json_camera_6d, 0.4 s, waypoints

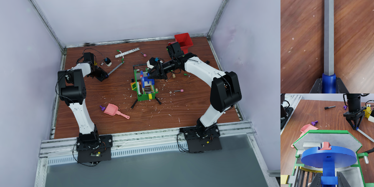R 51 -100 892, -85 33 41, -14 -89 44, 19. L -239 -123 1104, 34 8 94, 74 59 -32, 18. Camera 936, -2 -46 -89
{"right": {"position": [0.051, -0.100, 0.892], "rotation": [-0.507, -0.321, -0.800, -0.137, -0.886, 0.442], "gripper": 0.019}, "left": {"position": [-0.239, -0.123, 1.104], "rotation": [0.580, -0.801, -0.147, 0.739, 0.593, -0.320], "gripper": 0.018}}

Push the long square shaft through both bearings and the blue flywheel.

{"right": {"position": [0.049, -0.092, 0.905], "rotation": [-0.513, -0.329, -0.793, -0.144, -0.878, 0.457], "gripper": 0.000}, "left": {"position": [-0.239, -0.123, 1.104], "rotation": [0.579, -0.802, -0.146, 0.740, 0.592, -0.319], "gripper": 0.000}}
